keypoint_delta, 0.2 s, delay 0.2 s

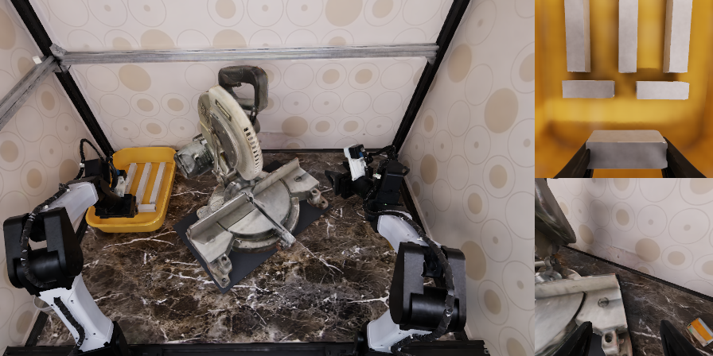R 201 663 587, -49 26 83, 86 1 50, 61. L -467 813 542, -3 94 34, 100 1 5, 58. Camera 882, -1 77 64, 100 1 0

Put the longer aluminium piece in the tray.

R500500500496500498504500502 L497529511464496506546499511
